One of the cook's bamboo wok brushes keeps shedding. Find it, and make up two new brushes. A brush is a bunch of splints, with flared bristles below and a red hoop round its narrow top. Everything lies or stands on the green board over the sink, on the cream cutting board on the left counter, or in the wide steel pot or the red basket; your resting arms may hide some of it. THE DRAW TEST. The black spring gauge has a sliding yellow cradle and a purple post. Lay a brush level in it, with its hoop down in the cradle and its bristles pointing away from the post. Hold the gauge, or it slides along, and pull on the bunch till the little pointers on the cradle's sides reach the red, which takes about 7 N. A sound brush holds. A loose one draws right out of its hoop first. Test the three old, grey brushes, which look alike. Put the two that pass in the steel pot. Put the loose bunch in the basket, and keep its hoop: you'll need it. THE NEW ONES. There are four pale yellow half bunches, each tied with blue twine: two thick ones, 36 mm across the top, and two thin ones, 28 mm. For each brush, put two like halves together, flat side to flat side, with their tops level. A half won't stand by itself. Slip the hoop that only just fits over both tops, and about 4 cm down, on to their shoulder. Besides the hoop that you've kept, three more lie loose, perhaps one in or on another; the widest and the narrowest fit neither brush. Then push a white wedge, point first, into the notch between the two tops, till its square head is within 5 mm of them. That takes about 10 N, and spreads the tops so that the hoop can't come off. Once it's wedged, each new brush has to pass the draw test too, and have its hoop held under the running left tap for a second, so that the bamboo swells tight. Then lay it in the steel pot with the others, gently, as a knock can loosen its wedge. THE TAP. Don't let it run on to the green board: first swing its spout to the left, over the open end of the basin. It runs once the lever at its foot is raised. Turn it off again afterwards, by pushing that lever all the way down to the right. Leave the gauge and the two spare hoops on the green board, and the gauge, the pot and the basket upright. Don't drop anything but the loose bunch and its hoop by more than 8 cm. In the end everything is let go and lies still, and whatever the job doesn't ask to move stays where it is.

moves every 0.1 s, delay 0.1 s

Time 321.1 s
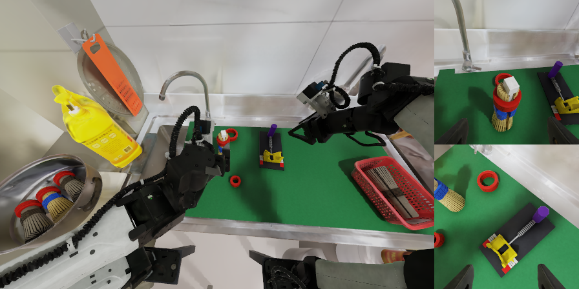C556 R563590327454575547577508563060 L498589310529535589596487474073

R508531530515487512500 L505466495529537488500
R506527529516488512500 L505462495531537489500
R506526529517489512500 L505459494532537489500
R504525528516489512500 L508458496533538490500
R502524527515489512500 L509460497533538492500
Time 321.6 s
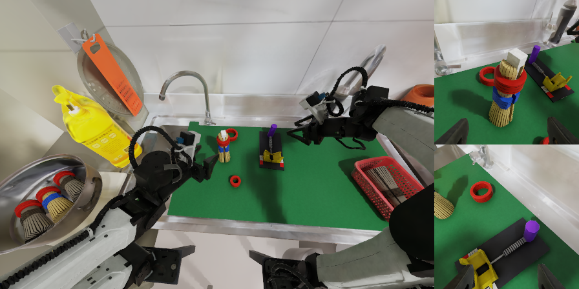C556 R568603338437559551568509573060 L491602311563526573578483439073

R497520528513489510500 L510462502533538492500
R496514532514490507500 L509465505533538492500
R493506535514491505500 L506470510532536492500
R489502535514490503500 L504470516534534492500
R487507532512491502500 L499478515535532493500
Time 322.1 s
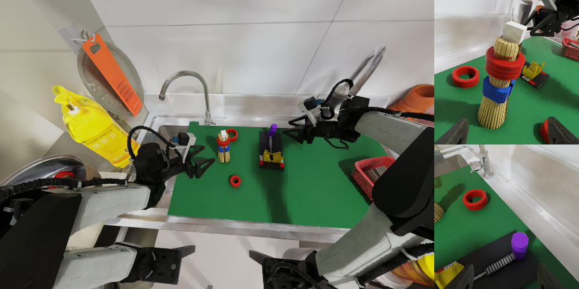C556 R568610347428546551560507579060 L490611316587516546549478415073

R485513527509491502500 L494491512533530494500
R488521519506493502500 L496497510529524496500
R492524515504495502500 L500499510526518497500
R493524509502496502500 L513490508523512498500
R492522506500497502500 L522484509519507499500
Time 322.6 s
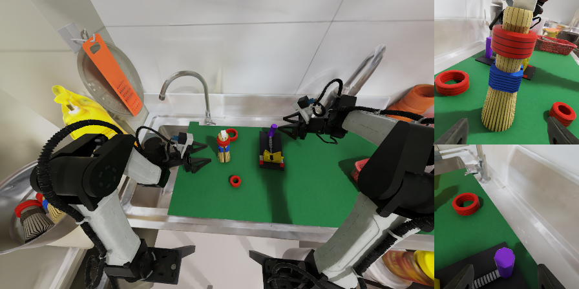C556 R566614354424542550556502583060 L489621322597505523523483404073

R492517504500497502500 L518479508518504499500
R491515502499497503500 L513477508517502499500
R491515501499497503500 L503479512516499499500
R491515501498497503500 L500480513516498499500
R491515501498497503500 L499480513516498499500
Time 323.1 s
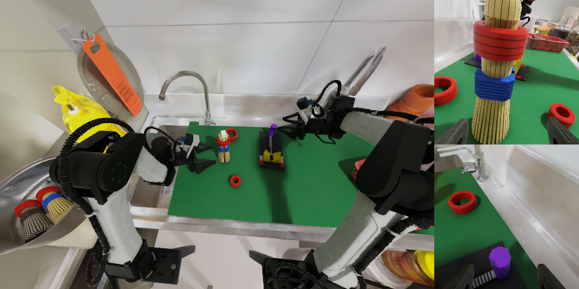C556 R566615355425542551556500583060 L494621321599504516517485403073

R491515500498497503500 L499480513516498499500
R492513501498497502500 L500481511514499499500
R495506501 L500485507511499499500
L500490504508499500500
R500496501 L500493502505499500500
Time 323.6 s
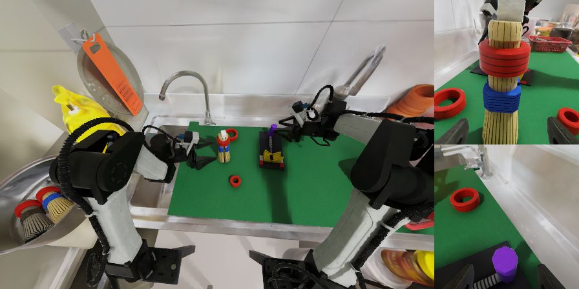C556 R564620355422541548554505584060 L495618323599502517517495402073

R501496501 L500495501
R501496501 L500496500
R501497501 L499496500
L500496500
L500497500
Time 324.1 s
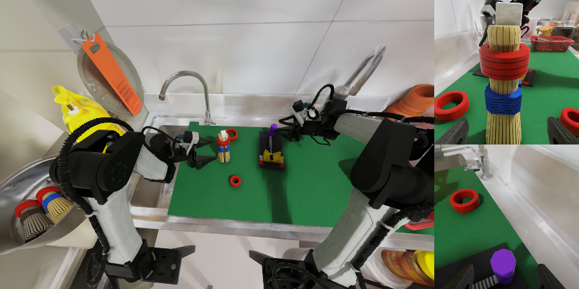C556 R564619355422541548553503584060 L495617324598501518518498402073

L500498499
hold
hold
hold
R498504500 L506501502500500501491
R495508501501500499500 L513501505501500502491
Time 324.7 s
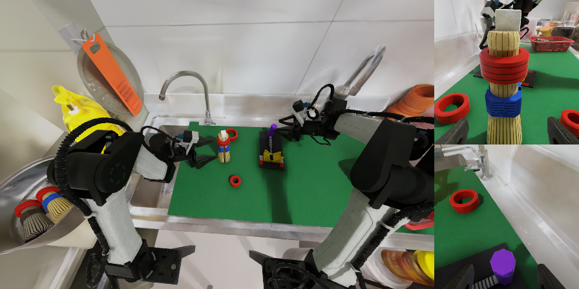C556 R564619355422541548553503585060 L495616324598501518518499402073

R492512502 L518501507501500502495
R491515502 L521503507
R492515501 L515505505497500501500
R495516501 L512507504496499501500
R497517501 L510508504495499501500
